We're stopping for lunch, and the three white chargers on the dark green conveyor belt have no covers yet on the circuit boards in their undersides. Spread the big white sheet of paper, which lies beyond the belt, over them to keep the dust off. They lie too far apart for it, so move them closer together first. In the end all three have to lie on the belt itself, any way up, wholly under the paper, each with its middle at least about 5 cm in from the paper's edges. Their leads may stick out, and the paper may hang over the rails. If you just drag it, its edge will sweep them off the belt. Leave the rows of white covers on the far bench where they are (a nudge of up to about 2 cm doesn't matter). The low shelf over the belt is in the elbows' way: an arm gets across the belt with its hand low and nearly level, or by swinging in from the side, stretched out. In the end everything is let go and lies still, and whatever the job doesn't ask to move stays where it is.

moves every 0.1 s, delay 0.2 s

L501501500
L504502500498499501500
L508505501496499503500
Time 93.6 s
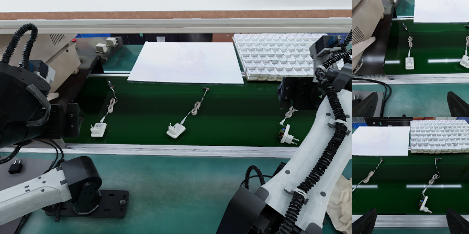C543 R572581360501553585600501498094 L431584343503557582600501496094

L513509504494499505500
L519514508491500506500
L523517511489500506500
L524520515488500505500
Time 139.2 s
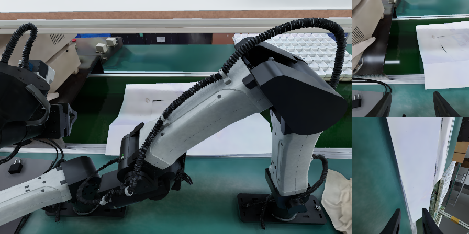C543 R497617338517562577510422561029 L431584343503557582600501496057

hold
hold
hold
hold
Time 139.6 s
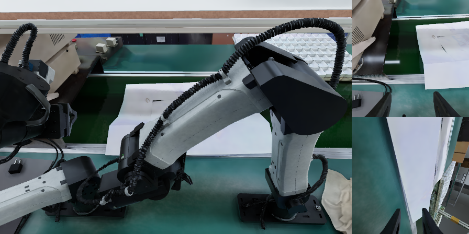C543 R497617338517562577510422561029 L431584343503557582600501496057

done
